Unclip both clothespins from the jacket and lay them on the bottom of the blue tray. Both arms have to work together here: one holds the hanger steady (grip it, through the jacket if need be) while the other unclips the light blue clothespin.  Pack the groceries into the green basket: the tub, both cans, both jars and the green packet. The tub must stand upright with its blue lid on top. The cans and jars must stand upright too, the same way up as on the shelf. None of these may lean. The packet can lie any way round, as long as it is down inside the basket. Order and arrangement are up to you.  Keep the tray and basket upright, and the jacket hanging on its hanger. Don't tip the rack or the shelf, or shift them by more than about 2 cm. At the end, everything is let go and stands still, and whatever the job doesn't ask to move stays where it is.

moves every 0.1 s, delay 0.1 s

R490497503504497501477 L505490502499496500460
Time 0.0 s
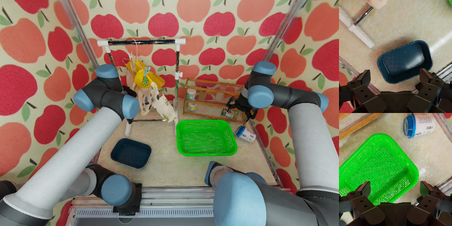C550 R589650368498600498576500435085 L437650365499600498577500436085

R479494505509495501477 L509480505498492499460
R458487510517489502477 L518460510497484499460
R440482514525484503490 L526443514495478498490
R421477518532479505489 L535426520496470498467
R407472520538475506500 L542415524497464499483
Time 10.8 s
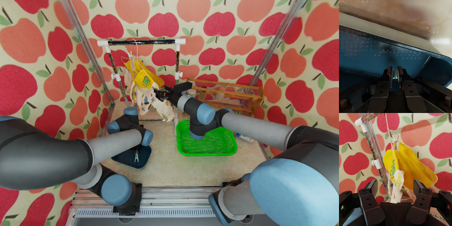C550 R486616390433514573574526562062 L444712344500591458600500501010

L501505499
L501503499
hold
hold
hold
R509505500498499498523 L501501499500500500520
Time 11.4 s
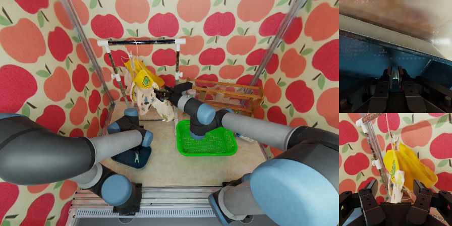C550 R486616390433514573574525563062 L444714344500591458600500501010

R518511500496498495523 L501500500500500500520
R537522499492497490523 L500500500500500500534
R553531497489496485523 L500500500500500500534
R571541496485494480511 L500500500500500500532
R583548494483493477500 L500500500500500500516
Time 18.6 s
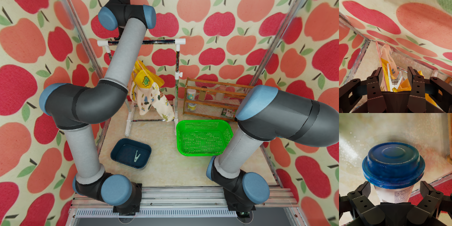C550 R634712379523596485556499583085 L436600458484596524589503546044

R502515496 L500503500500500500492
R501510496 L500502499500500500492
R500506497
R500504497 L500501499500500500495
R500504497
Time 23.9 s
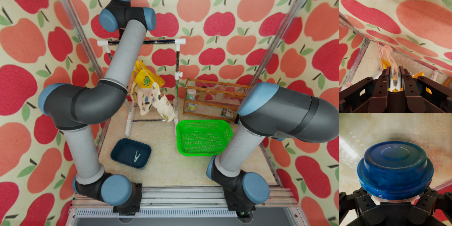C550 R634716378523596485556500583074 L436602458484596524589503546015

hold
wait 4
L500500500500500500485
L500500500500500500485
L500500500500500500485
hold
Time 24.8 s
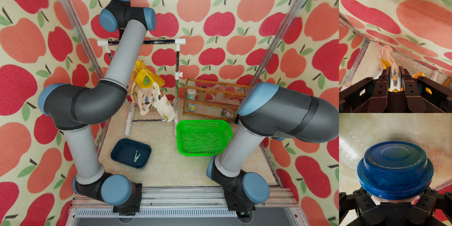C550 R634716378523596485556500583074 L436602458484596524589503546013

L500500500500500500490
L500500500500500500489
L500500500500500500489
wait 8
R500489501 L499494503
R500477501 L497488506
R495462500502499503490 L497483509
R491448501503499506490 L496480511
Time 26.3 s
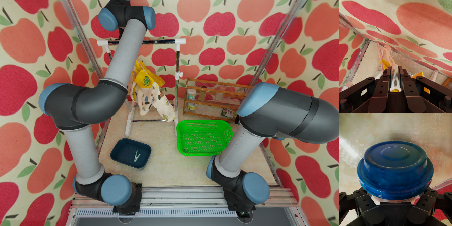C550 R634715377522596484556500583074 L436600458484596524589503546011

R476437501508496515490 L499473508504500502490
R462429500513493523490 L502467505507500503490
R446423500518491531490 L507451498514500507490
R435419499521489537490 L512437492521500510490
R421423499523488541490 L507421478526501511490
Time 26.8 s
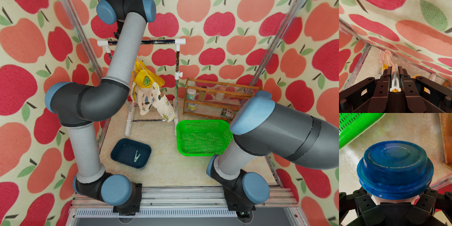C550 R626697377505600493552503585074 L436591460482594529589503546011

R412427499524488543490 L500412465528502512490
R401439500523489543490 L491410451527503511490
R394450500522490542490 L483411440525503510490
R389464501520491539490 L478426426519503508490
R386476501518492537490 L476441414514503505490
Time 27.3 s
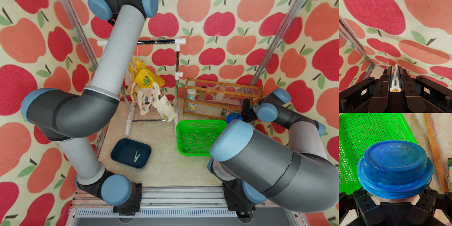C550 R598678376461591513539504592074 L435565449472580554589501545011

R385489501515493534490 L479478409505503502490
R384498501513493532490 L482511407497504499490
R383504500511494530490 L487545414490505498490
R383508500510494528490 L491570421485506496490
R385512499509494527490 L495586430482507496490
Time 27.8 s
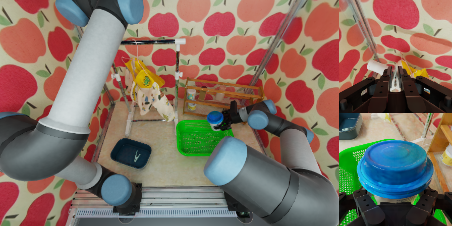C550 R564676377431569522531501595074 L429560423473577558591501542011

R386515499509494527490 L498596437480508495490
R404529498507495523490 L498601441479508495490
R420541497506496519490 L499604444479509495490
R446554496504497513490 L499605445479509495490
R466562496502498508490 L499605446480509495490
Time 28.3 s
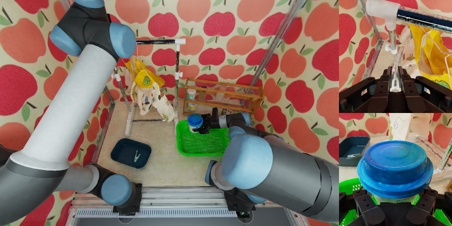C550 R534683378415547523526500596074 L428587404481588543594504534011

R481560496501499504490 L499605446480508495490
R490556496 L499605446480508495490
R494549497 L499605446479508495490
R496544498 L499605446479508495490
R498538499 L499605446479508495490
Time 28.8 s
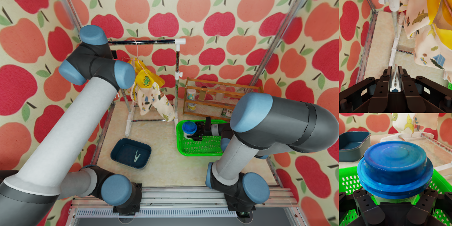C550 R528700377412543523525500597074 L428619389488596525597505524011

R498534499 L499605446479508495490
R499524499 L499604445479509495490
R499516499 L499604445479509495490
R499508499 L499604445480509495490
R499504500 L498604445480508495490
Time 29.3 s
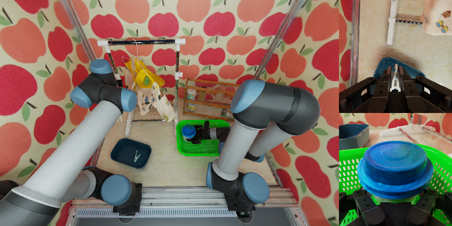C550 R527710377412543523525500597074 L428650373495600504599505514011

L498604445480508495490
L498604445480508495490
L498602450481507496490
L499600454483507496490
L499595465487505497490
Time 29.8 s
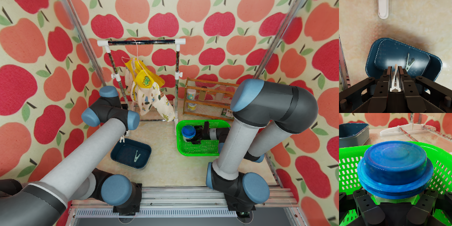C550 R527710377412542523525500597074 L428680357499599484600502505011

L499591474490504498490
L499579483494502499490
L499569489496501499490
L499556492
L499547495
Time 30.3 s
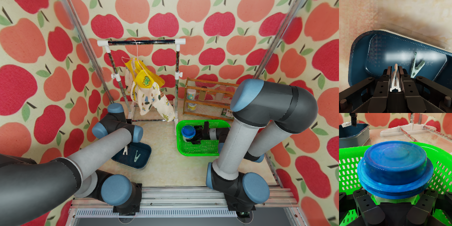C550 R527710377412542523525501597074 L428706351500597475600500501011

L499539496
L499535496
L500525497
L500517497
L500510497
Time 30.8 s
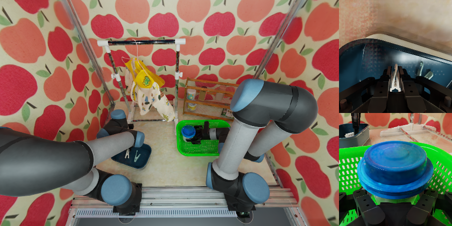C550 R527710377412542523525500597074 L427717350500597474600500501011

L500506497
L500504497
L500503497
L500502498
L500501498
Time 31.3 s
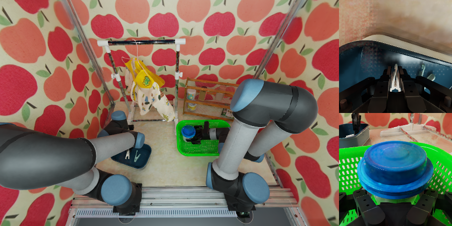C550 R527710377412542523525500597074 L427719350500597474600500501011

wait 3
R500501500
R500502500
R500503500
R500504499
R500504499
R500504499
R500504499
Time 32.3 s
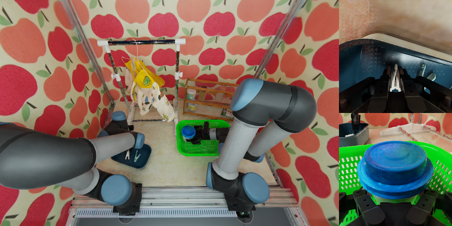C550 R527711377412542523525500597074 L427719350500597474600500501011

R500504499
R500505499
R500505499
R500505499
R500505499
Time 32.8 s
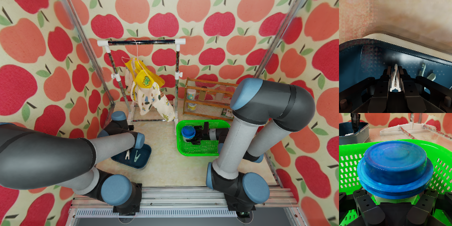C550 R527712377412542523525500597074 L427719350500597474600500501011

R500500500
hold
hold
hold
hold
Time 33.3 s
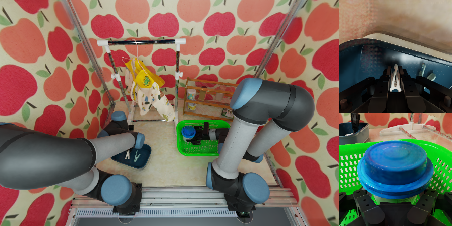C550 R527712377412542523525500597074 L427719350500597474600500501011

hold
hold
hold
R500499500501500500514 L500500500500500500519
R500499500501500500511 L500500500500500500519
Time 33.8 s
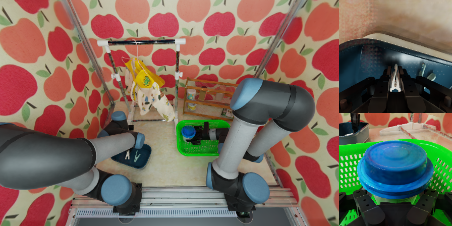C550 R527712377412542523525501597074 L427719350500597474600500501011

R500499500501500500511 L500500500500500500519
R500500500501500500511 L500500500500500500519
R500500500500500500510 L500500500500500500517
hold
hold
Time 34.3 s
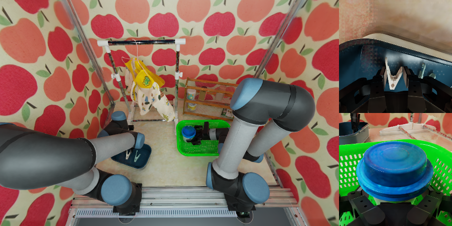C550 R527712377412542523525500597085 L427719350500597474600500501030

hold
hold
hold
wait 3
L500500500500500500514
L500500500500500500514
